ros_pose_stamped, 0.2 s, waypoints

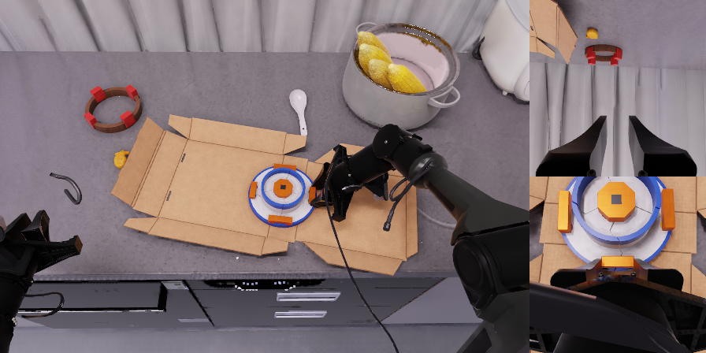R 363 -127 28, 8 48 -87, 99 -15 1, 37. L 231 339 203, 91 16 -39, -17 98 0, 20. Camera -8 -2 711, 52 -2 -85, -3 -100 0
right_pose: {position: {x: 0.3626, y: -0.1271, z: 0.0280}, orientation: {x: -0.734, y: -0.631, z: -0.194, w: 0.163}}
right_gripper: {position: 0.0369}
left_pose: {position: {x: 0.2314, y: 0.3391, z: 0.2026}, orientation: {x: -0.074, y: 0.831, z: 0.047, w: 0.549}}
left_gripper: {position: 0.0199}

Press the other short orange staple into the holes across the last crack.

right_pose: {position: {x: 0.3627, y: -0.1267, z: 0.0279}, orientation: {x: -0.733, y: -0.627, z: -0.200, w: 0.168}}
right_gripper: {position: 0.0000}
left_pose: {position: {x: 0.2316, y: 0.3393, z: 0.2022}, orientation: {x: -0.074, y: 0.831, z: 0.044, w: 0.550}}
left_gripper: {position: 0.0192}
